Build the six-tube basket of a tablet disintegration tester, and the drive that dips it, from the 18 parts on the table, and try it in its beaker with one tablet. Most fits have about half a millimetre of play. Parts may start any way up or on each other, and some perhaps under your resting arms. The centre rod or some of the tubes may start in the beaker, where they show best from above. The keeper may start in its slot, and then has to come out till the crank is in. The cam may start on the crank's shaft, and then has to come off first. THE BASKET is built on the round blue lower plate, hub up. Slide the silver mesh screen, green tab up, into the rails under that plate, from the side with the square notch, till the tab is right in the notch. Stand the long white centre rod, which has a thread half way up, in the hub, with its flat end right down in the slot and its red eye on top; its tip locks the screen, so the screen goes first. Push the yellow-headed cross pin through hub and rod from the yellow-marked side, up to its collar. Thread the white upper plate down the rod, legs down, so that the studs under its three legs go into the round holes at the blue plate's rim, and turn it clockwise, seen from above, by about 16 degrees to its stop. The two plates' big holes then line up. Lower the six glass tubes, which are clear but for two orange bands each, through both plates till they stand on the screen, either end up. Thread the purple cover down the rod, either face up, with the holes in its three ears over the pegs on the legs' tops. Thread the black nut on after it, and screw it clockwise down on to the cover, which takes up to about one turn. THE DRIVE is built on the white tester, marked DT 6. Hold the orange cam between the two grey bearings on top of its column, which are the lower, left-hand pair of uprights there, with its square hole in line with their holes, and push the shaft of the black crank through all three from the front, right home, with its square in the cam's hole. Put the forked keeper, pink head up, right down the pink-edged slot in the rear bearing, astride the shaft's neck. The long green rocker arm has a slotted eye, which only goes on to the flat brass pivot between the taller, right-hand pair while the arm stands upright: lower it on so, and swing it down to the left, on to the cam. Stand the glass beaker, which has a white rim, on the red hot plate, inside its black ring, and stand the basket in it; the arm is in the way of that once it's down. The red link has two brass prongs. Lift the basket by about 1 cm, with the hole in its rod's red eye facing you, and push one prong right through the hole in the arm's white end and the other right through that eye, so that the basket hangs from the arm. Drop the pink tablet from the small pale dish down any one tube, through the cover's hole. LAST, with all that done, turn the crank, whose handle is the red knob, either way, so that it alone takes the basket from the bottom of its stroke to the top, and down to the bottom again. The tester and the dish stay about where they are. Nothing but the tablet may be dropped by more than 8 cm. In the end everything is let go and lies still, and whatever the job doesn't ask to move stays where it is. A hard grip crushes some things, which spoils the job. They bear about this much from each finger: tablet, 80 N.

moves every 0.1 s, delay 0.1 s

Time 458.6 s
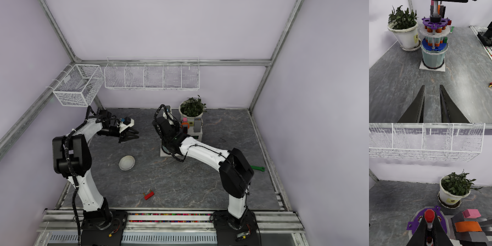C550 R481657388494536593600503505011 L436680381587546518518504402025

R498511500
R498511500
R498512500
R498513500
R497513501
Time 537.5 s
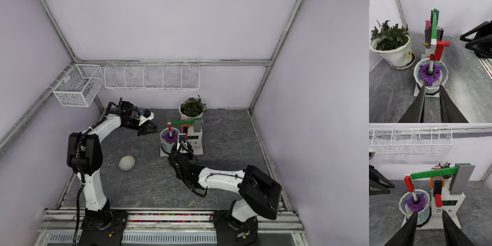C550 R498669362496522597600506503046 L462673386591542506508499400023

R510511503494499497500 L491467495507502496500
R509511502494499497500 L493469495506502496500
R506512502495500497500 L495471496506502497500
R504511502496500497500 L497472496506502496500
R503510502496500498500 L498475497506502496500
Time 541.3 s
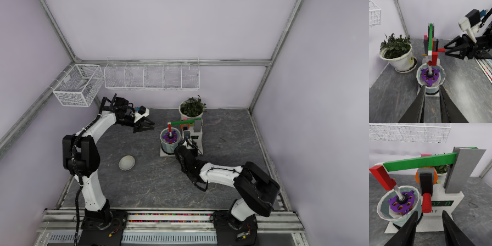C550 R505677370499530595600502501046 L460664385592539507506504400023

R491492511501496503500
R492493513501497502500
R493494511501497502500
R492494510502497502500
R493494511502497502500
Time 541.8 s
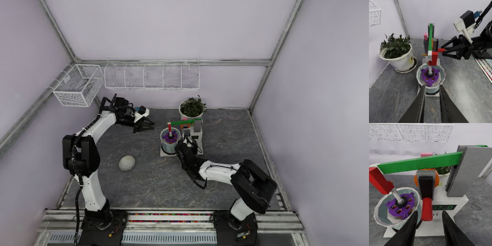C550 R504678373497530595600503502046 L460664385592539507506504400023

R493493511502497502500
R493492509502498502500
R493490506502498502500
R493491505501498502500
R494491504501498502500
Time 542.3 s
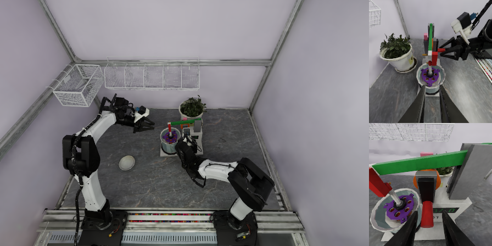C550 R504678375497529596600503502046 L460664385592539507506504400023

R494492504501498502500
R496495503
R498498502
hold
hold
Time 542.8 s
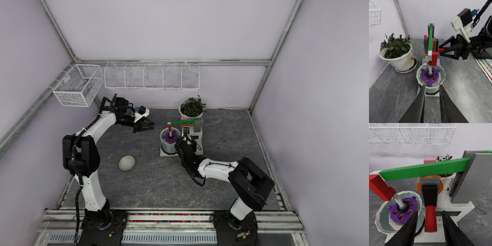C550 R503676376495529596600505504046 L460664385592539507506504400023

R500499500500499500468
R500500500500500500468
R500500500500500500483
hold
hold
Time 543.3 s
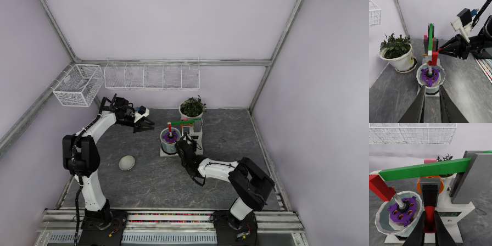C550 R503676376495529596600505504017 L460664385592539507506504400023

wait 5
R493498498500497501500
R486497497501494502500
R482495497501494503500
R479491498502494504500
R475488498503494505500
R474484498503495506500
R475480498504496507500
R476477499504496508500
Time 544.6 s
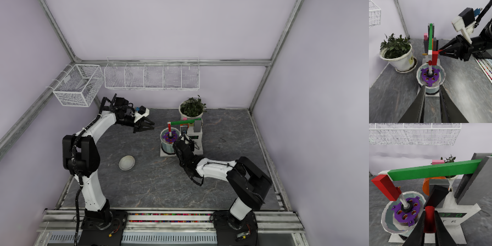C550 R498675376493528596600505506017 L460664385592539507506504400023

R478474499505497508500
R479471500505498509500
R480467500506499509500
R481464501506499510500
R485462501507500510500
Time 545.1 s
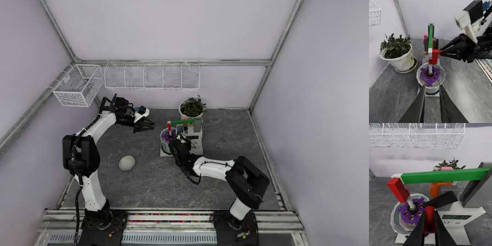C550 R494672376493527596600505506017 L460664385592539507506504400023

R487461502507501511500
R490458502507501511500
R492454503507502512500
R496452504508503511500
R500448505509504512500
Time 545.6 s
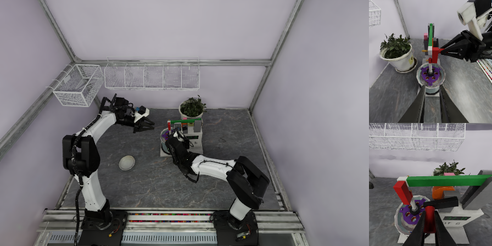C550 R493669376495529596600503504017 L460664385592539507506504400023

R500450505509503513500
R500452505510503514500
R499452504510503514500
R499452503511503515500
R499452504511503515500
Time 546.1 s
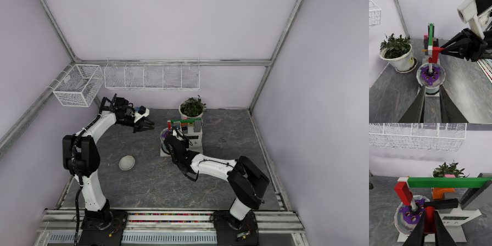C550 R493669376496530595600501504017 L460664385592539507506504400023

R499452504511503515500
R500454504511502514500
R500461503510502513500
R499470503508501510500
R498476503507501509500
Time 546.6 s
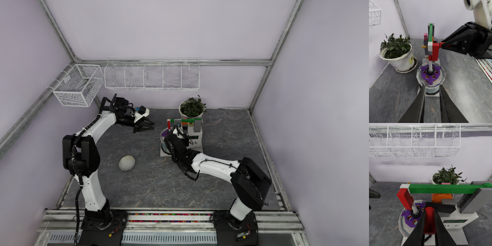C550 R493663376496526596600506502017 L460664385592539507506504400023

R498477503506500509500
R498478503506500508500
R498478503506500508500
R501477502505501507500
R505475501504502505500
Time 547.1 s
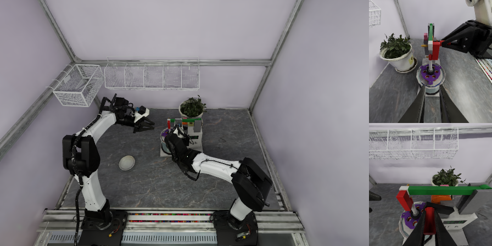C550 R494661376496525597600507502017 L460664385592539507506504400023

R510474501503503504500
R514475501502503502500
R516480501501503500500
R518484501500503499500
R520488501500503498500
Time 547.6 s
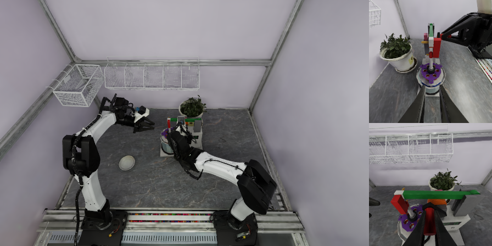C550 R497657377498525597600508500017 L460664385592539507506504400023

R522492501499503496500
R524496501499504495500
R527499501498505494500
R529504500498505493500
R532508500497506492500
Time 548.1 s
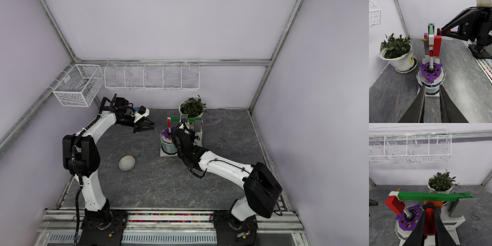C550 R500655377496527596600507502017 L460664385592539507506504400023

R533513500497507491500
R534517499496507490500
R535523499495507489500
R536528498494507488500
R535533498493507487500
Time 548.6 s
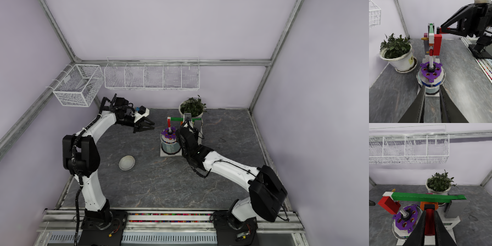C550 R504654377495528596600508503017 L460664385592539507506504400023

R534538497492507486500
R532537497492507486500
R530537497492508486500
R528536497492508486500
R528536497492508485500
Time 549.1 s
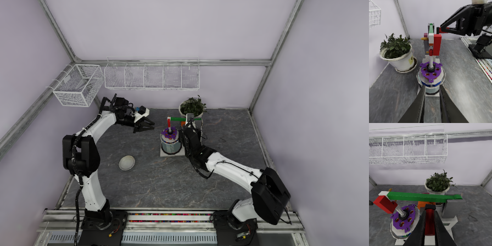C550 R506654377494527596600509504017 L460664385592539507506504400023

R528536497492508485500
R528536497492508485500
R525535497492507486500
R519531496492506488500
R513527496492505490500
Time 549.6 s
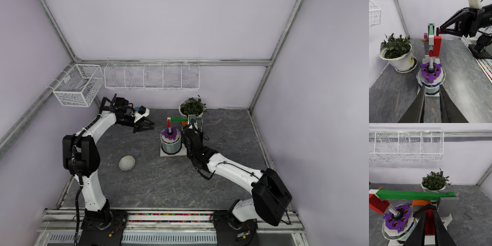C550 R510658377499528596600504500017 L460664385592539507506504400023

R509522497493503491500
R509522497493503492500
R511527497492503491500
R513533497491502491500
R514538497490501490500
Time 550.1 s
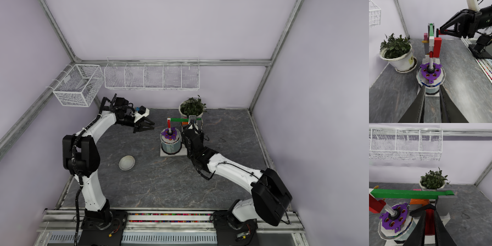C550 R511659377500529596600502500017 L460664385592539507506504400023

R512539496490500491500
R510538495490499492500
R509541494489498492500
R508544493489497491500
R507546492488497491500
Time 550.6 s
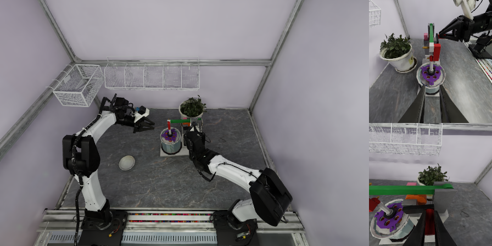C550 R513663377498530595600502501017 L460664385592539507506504400023

R504549491488496491500
R501551490487495491500
R496553490487494491500
R492555489487493491500
R487555490488493492500
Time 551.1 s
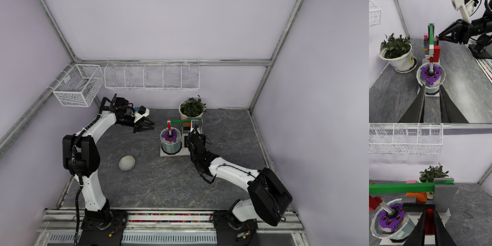C550 R513665377496527596600505503017 L460664385592539507506504400023

R481554490489492492500
R477549491490492494500
R474542491492492495500
R476538491491492496500
R479535491491492496500
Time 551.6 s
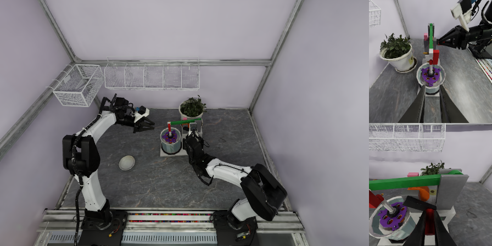C550 R511670377496526596600504503017 L460664385592539507506504400023

R481533492491491496500
R480533492491491496500
R481533492491491496500
R480533491490491496500
R484531492491492496500
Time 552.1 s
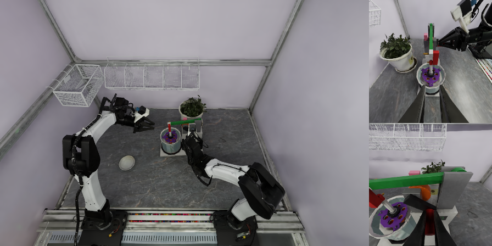C550 R509672377495526596600504504017 L460664385592539507506504400023

R488526493491493496500
R491524493492493496500
R494522493492495495500
R496521494492495495500
R498520494493496494500
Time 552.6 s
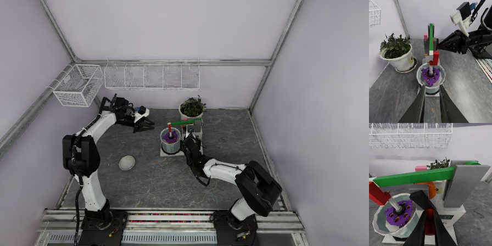C550 R507673377492527596600506507017 L460664385592539507506504400023

R499518494494497494500
R499518494494497494500
R499518494494497494500
R495517496495497496500
R491516497496497497500
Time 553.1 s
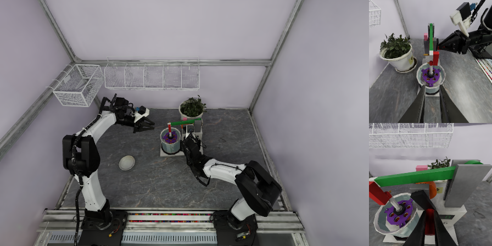C550 R507673377491527596600506507017 L460664385592539507506504400023

R487513498497498498500
R486510500498499498500
R487506501499500498500
R487504502499502499500
R490505501
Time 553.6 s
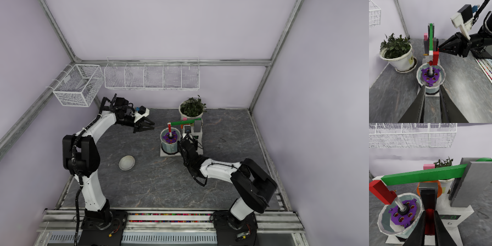C550 R503674377493526596600506506017 L460664385592539507506504400023

R491504501
R492504501498498500500
R492504501498497500500
R492504501498497500500
R492504501498497500500
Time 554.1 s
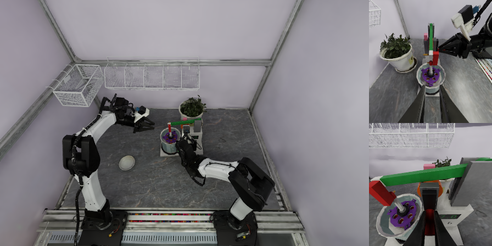C550 R503674377495526596600506503017 L460664385592539507506504400023

R492504501498497500500
R492504501498497500500
R492504501498497500500
R492504501498497500500
R492504501498497500500
R492504501498497500500
R492504501498497500500
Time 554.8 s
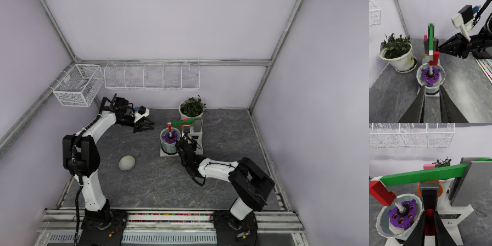C550 R503674377495526596600506503017 L460664385592539507506504400023

R492504501498497500500
R492504501498497500500
R492504501498497500500
R492504501498497500500
R492504501498497500500
R492504501498497499500
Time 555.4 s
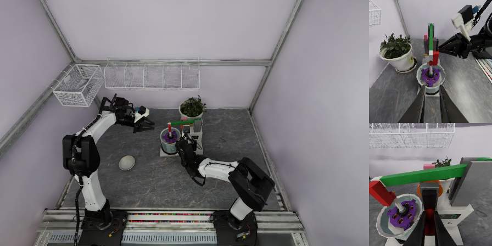C550 R503674377495526596600506503017 L460664385592539507506504400023

R492504501498497499500
R492504501498497499500
R492504501498497500500
R492504501498497500500
R492504501498497499500
R492504501498497500500
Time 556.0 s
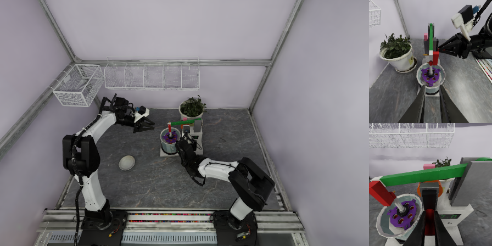C550 R503674377495526596600506503017 L460664385592539507506504400023

R492504501498497500500
R492504501498497500500
R492504501498497499500
R492504501498497499500
R492504501498497499500
R492504501498497500500
R492504501498496500500
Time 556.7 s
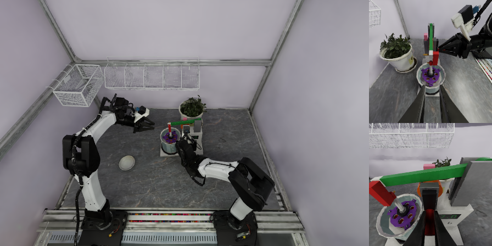C550 R503674377495526596600506503017 L460664385592539507506504400023

R492504501498496500500
R492504501498496500500
R492504501498496499500
R492504501498496500500
R492504501498496500500
R492504501498497500500
R492504501498496500500
R492504501498496500500
R492504501498496500500
R492504501498496499500
R492504501498496500500
R492504501498497500500
R492504501498496500500
R492504501498496499500
R492504501498496499500
R492504501498497500500
R492504501498496500500
R492504501498496500500
R492504501498496499500
R492504501498497499500
R492504501498496500500
R492504501498496500500
R492504501498496500500
R492504501498496499500
R492504501498496499500
R492504501498496500500
R492504501498496500500
R492504501498496500500
R492504501498496499500
R492504501498496500500
R492504501498496500500
R492504501498497499500
R492504501498496500500
R492504501498496500500
R492504501498496500500
R492504501498496499500
R492504501498496500500
R492504501498496500500
R492504501498496500500
R492504501498496500500
R492504501498496499500
R492504501498497500500
R496502501499498500500
R499500501500499500500
R499500500500499500524
R499501500500499500524
R499496501501500501514
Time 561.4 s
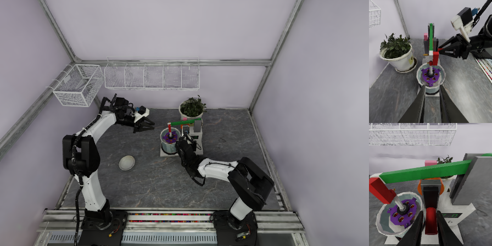C550 R502678376494530595600503505040 L460664385592539507506504400023

R499485503504501504500
R499479504506502505500
R499478505506502506500
R499478505506502506500
R500478505506502505500
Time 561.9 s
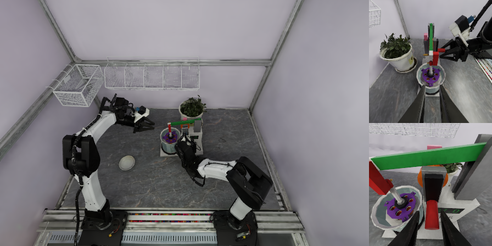C550 R502680376494532595600501506040 L460664385592539507506504400023

R500480504506502505500
R501483504505502504500
R502485492503502503500
R502488481
R503490468
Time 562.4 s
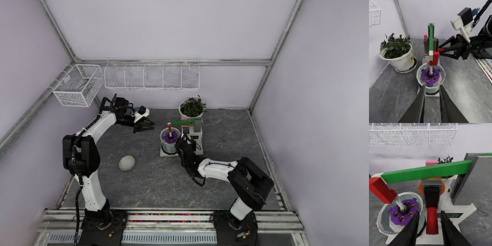C550 R502674376494526596600506505040 L460664385592539507506504400023

R506499461498500498500
R510511469496501495500
R511516473495502493500
R511517477494502493500
R510517476494502493500
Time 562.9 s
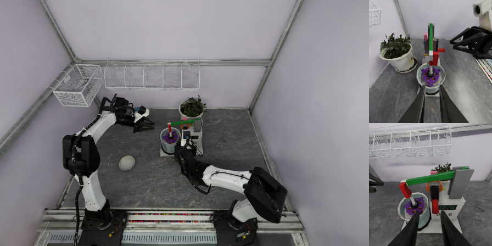C550 R501667364492523597599511506040 L460664385592539507506504400023

R510515479495502494500
R510517483496502494500
R510519486495501493500
R509519487496501493500
R508516487496501494500
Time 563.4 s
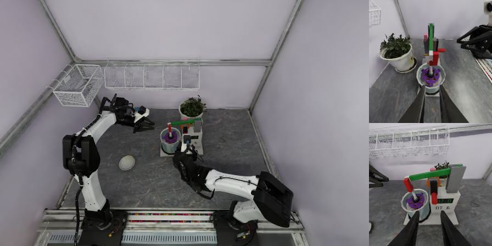C550 R502666358492523597599511505040 L460664385592539507506504400023

R507516487496501494500
R508516488496501494500
R508516490496501493500
R508517493496501493500
R507518495496501493500
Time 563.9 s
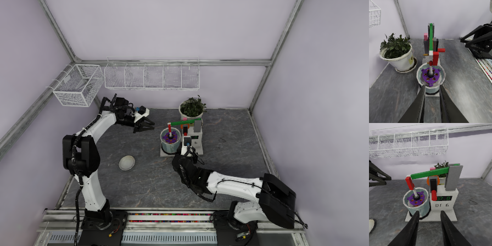C550 R502665355493524597599511505040 L460664385592539507506504400023

R506517496497500494500
R506516497497500494500
R505516497497500494500
R504513497497500495500
R502509498498500497500
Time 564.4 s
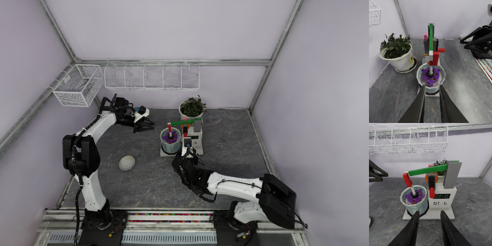C550 R503668354494526596600508504040 L460664385592539507506504400023

R502506499
R501504500
hold
hold
hold
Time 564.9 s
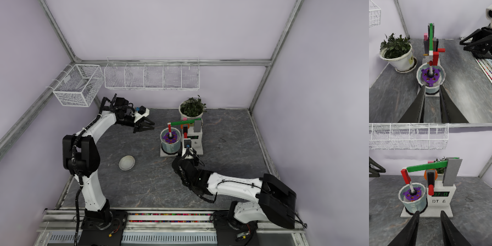C550 R504669354494527596600506504040 L460664385592539507506504400023

hold
hold
hold
hold
hold
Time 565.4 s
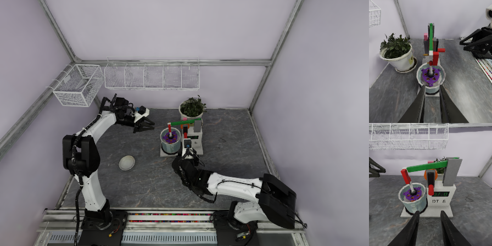C550 R504669354494527596600506504040 L460664385592539507506504400023

hold
hold
hold
hold
hold
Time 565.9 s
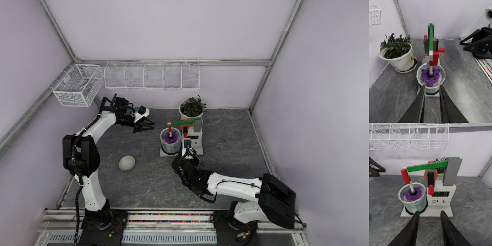C550 R503669354494527596600506504040 L460664385592539507506504400023

done
